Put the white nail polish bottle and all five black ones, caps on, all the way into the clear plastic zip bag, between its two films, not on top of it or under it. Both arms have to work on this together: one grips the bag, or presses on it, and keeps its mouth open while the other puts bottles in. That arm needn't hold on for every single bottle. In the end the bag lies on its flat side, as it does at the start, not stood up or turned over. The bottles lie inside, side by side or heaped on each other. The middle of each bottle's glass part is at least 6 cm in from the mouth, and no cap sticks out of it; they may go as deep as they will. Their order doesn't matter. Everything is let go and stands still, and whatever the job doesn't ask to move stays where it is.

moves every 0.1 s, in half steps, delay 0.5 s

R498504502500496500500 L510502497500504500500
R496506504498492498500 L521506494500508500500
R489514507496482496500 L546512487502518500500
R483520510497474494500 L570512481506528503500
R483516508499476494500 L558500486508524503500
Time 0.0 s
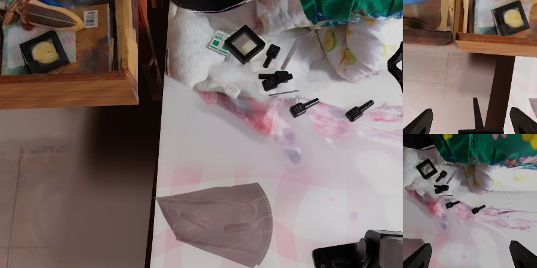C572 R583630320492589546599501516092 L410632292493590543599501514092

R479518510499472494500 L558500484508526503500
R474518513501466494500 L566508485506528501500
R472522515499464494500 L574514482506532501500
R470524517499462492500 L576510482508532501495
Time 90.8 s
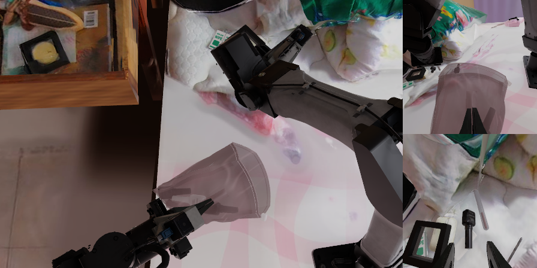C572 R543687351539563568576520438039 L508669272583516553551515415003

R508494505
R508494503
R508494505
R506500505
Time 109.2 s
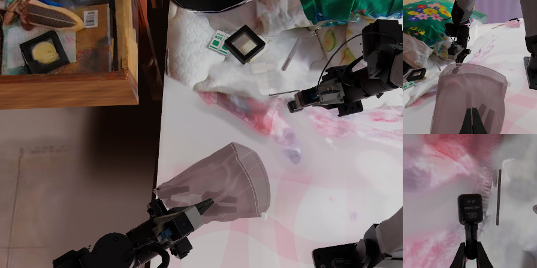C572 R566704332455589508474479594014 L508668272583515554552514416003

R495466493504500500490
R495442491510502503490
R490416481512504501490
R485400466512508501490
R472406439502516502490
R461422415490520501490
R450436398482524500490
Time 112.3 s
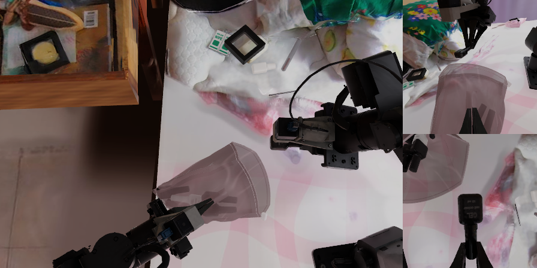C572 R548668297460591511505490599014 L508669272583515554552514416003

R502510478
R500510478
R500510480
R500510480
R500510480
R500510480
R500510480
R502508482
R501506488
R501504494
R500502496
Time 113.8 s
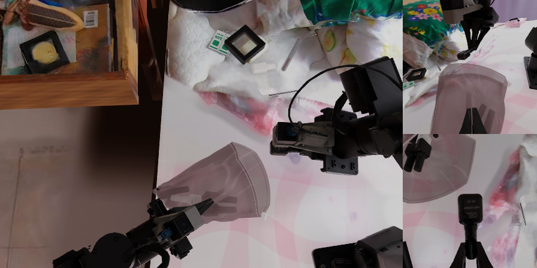C572 R548669295460591509506492600014 L508669272583515554552514416004

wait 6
R496502500
R490502501
R478506500
R466508498502500500490
R452512493
R445514490
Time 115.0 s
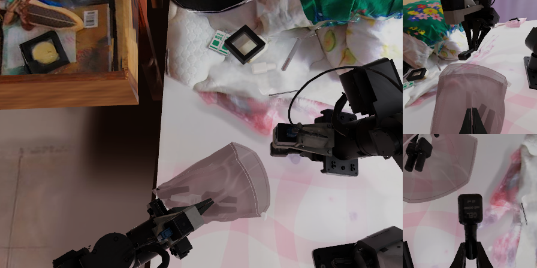C572 R548669295460591509506493600014 L508669272583515554552514416004

R441518488
R441522488496508498490
R447528488496510496490
R453528491496510496490
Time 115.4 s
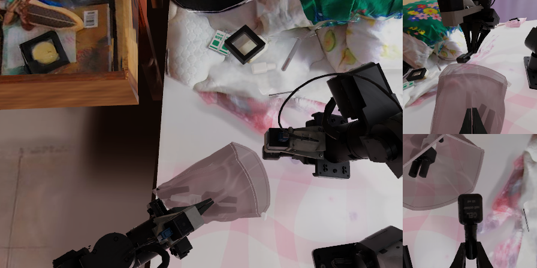C572 R544670293459591509503492600014 L508669272583515554552514416004

R464528496496510496490
R472528499498510496490
R480524502498508496490
R485520505498506496490
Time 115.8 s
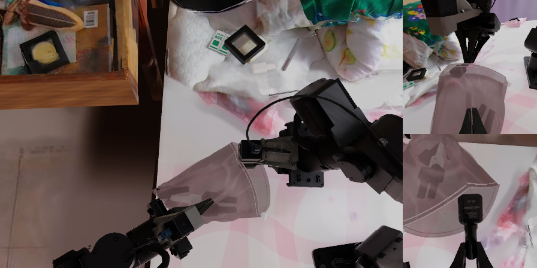C572 R533671290458590509500490600014 L508669272583515554552514416004

R491514509500506498490
R495510510
R495508508500502498515
R495506506500502498515
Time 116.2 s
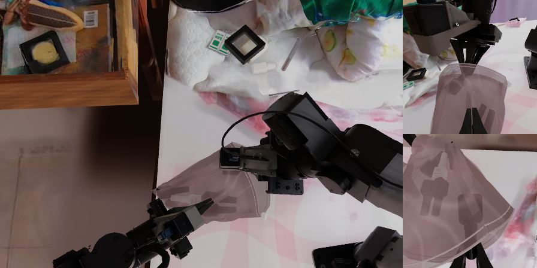C572 R527675287459591509502491600014 L508669272583515554552515416003

R495506506500500498511
R490506499
R490506499
R490506499
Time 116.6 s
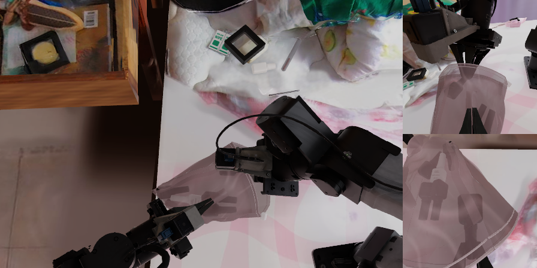C572 R526676287460591509504492600015 L508669272583515554552515416003

R498502502
R504500504
R521492510
R537484514
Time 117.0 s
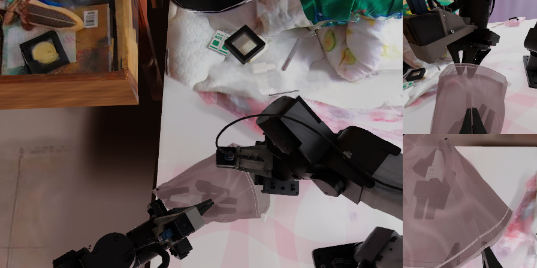C572 R526676288461591511505490599027 L508669272583516553551515415003

R554470526
R559456534505496507500
R558444544509492509500
R549440549511490509500
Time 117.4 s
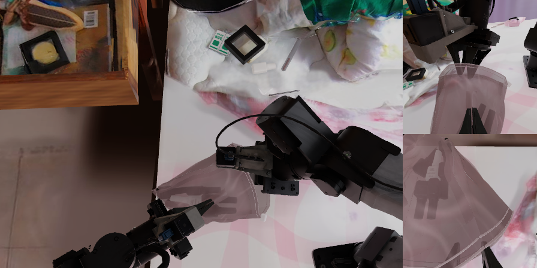C572 R527676288461592510505491599027 L508669272583516553551515415003

R535442548515488510500
R528448543515488510500
R524456541511488507500
R520460538512490505500
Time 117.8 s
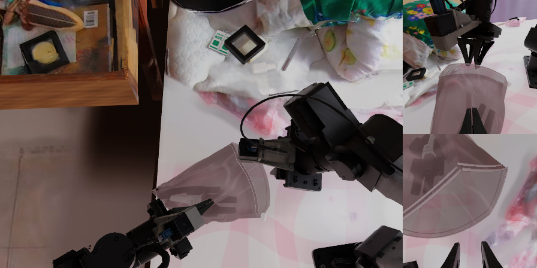C572 R538676290465593506509497600027 L508669272583516554552515416003

R514468536510492505500
R513472530508494505500
R509474527508494505500
R509474527508494503500
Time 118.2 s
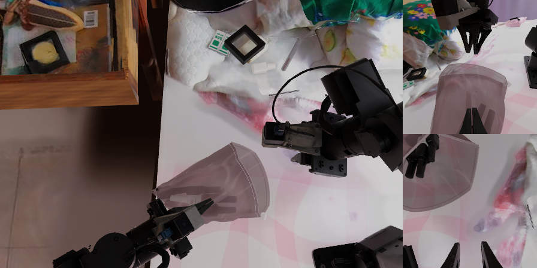C572 R546670295462592506508496600027 L508669272583516554552515416003

R509474527508496503500
R511474529506496503500
R509476527506498503500
R505480525508496503500
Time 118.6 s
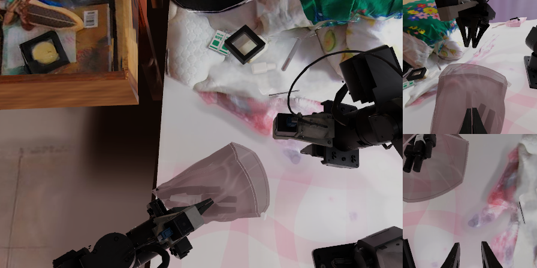C572 R549668297461592507506495600027 L508669272583516554552514416003

R502482518508498503500
R500482518506498503500
R500482518506498503500
R500482518506498503500
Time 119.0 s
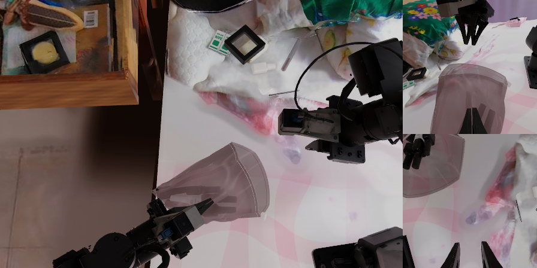C572 R551666299461592507505495600027 L508669272583516554552514416003

R500482518506498503500
R500482518506500503500
R500482518506500503500
R500482518506500503500
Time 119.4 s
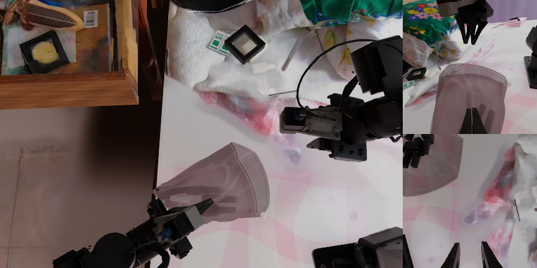C572 R551666299461592507505495600027 L508669272583516554552514416003

R500482518506500503500
R500482518506500503500
R501486514
R501492508
R500496502
hold
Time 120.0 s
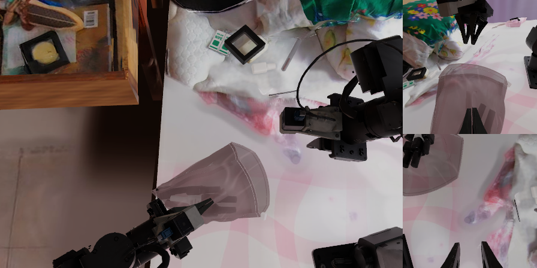C572 R551666300461592507504494600027 L508669272583516554552514416003

hold
L502502498500504504498
L506506499497506508498
L513510493494512515498
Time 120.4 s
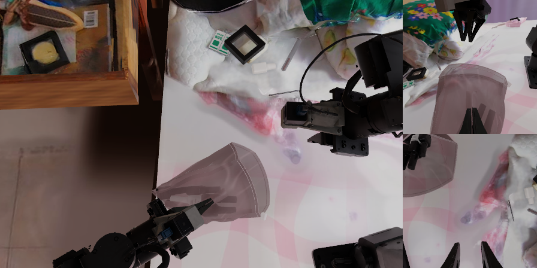C572 R551664301460591509505492600027 L508669272583516554552514416003

L521514490492518519498
L526516487490522523498
L528518485489526527498
L528520479491528529498
L527520475493530527498
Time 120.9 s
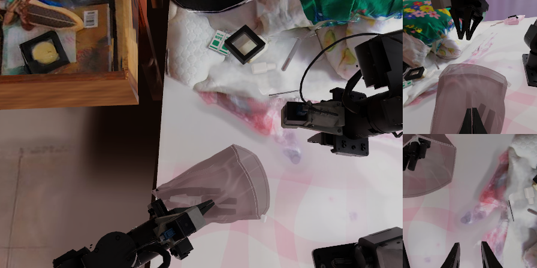C572 R551664301460591509505492600027 L509670272584519552549515414003

L527522475495530530498
L529526473495530532498
L527530475494526534498
L525532476492522535498
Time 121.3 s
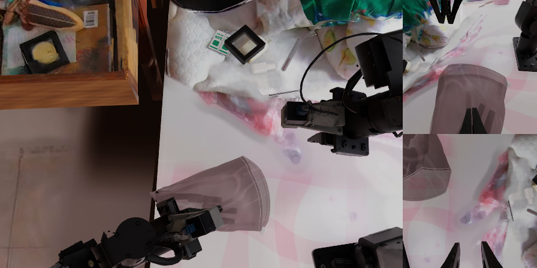C572 R551664302460591509504492600027 L512675269584537540537516408003

L520528480493516533498
L518524484491512531498
L515516492494508523498
L512512497498506518498
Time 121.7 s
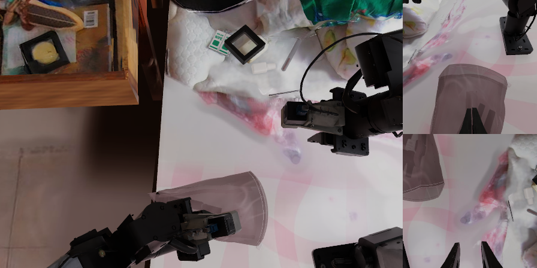C572 R551664302460591509504492600027 L516680266580554527522514404003

L508506497501504510498
L506504497503504506498
L504502496504504504524
L504502498502504502524
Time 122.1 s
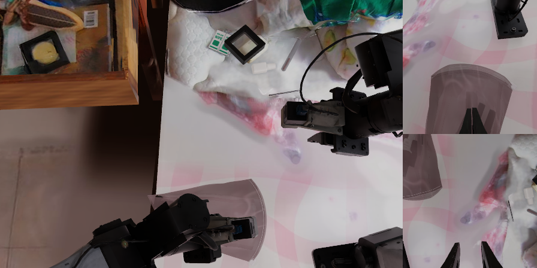C572 R551664302460591509504492600027 L518685263569570516513510401003

L504502498502504502515
L504502498
L504502498
L504502498
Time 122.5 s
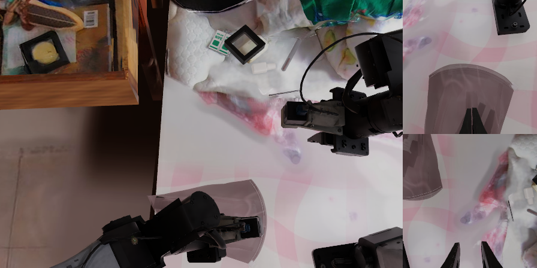C572 R551664302460591509504492600027 L519686263566574515512510401007

L500494498
L498488498
L486468495
L479446494
L461422488507504495500
L450410483507504493500
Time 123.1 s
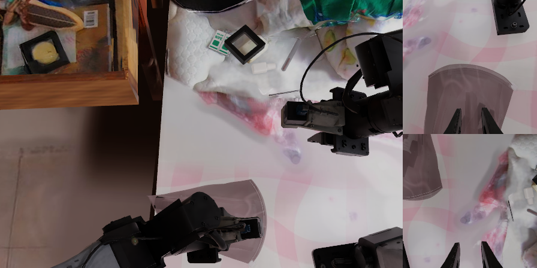C572 R551664302460591509504492600027 L519686263566574515512510401026

L438422477507504493500
L436436479507502495500
L438452479506502497500
L455476487
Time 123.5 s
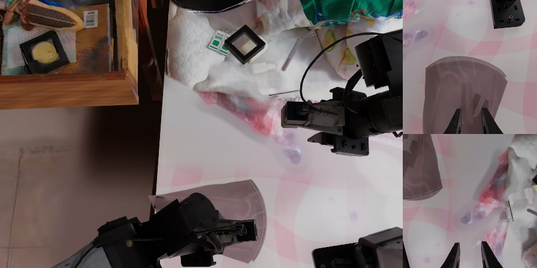C572 R551664302460591509504492600027 L515683260562577513511508401026

L461486490
L459496488
L457494485
L463494488
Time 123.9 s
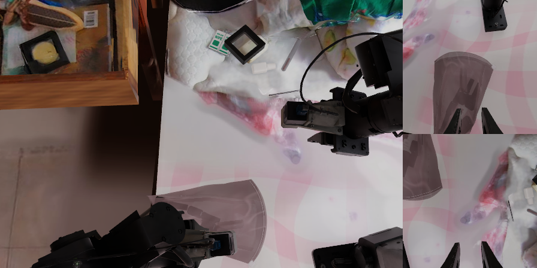C572 R551664302460591509504492600027 L505671256565575514511509401026

L469500491
L473504493
L475506493
L475504493
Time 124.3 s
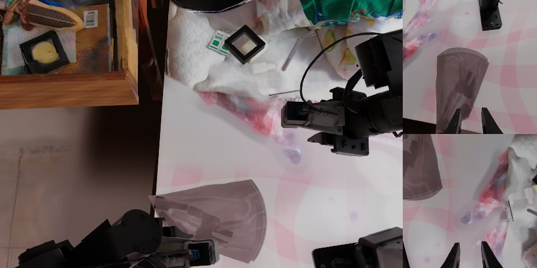C572 R551664302460591509504492600027 L499666253566574515511510401026

L475504493
L477504494
L482506496
L488506499
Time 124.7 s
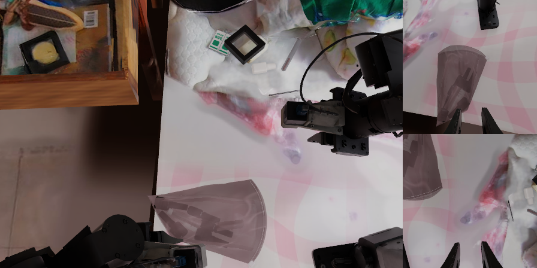C572 R551664302460591509504492600027 L495664252566574515511510401026

L490510501
L490510501
L490510499
L490510499
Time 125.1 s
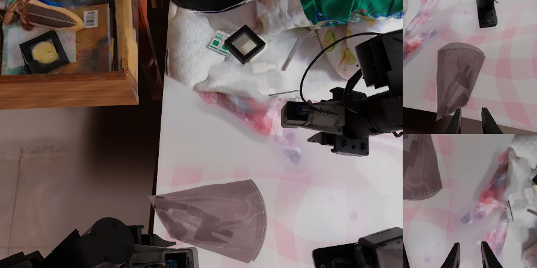C572 R551664302460591509504492600027 L493663250566574515511510401026

L490510499
L490510499
L490510499
L490510499
L492508501
L494508499
L496508500
L496508498
L496508498
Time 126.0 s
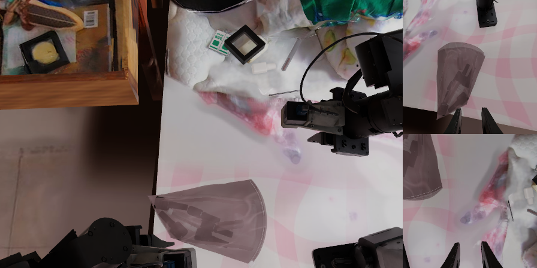C572 R551664302460591509504492600027 L492663250566574515510511401026

L496508498
L496508498
L496510498
L498508498
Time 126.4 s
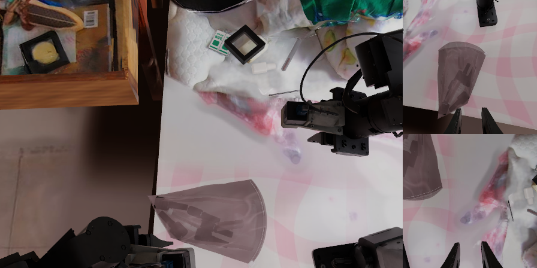C572 R551664302460591509504492600027 L492663251566574515510511401026

L498508500
L498506500
L498506500
L498506500
L498506500
L498506500
L498506500
L500506500
L500504500
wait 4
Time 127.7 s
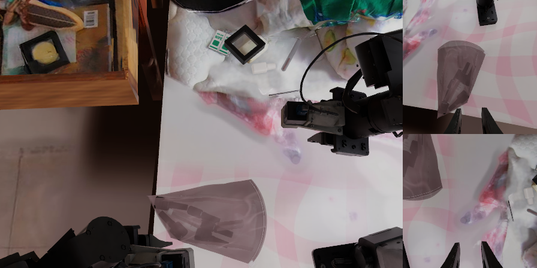C572 R551664302460591509504492600027 L491663250565574515510511401026

hold
hold
hold
hold
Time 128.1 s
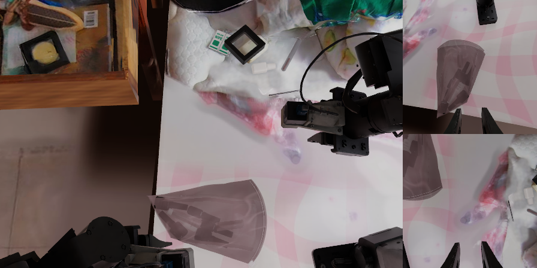C572 R551664302460591509504492600027 L491664250565574515510511401026

done
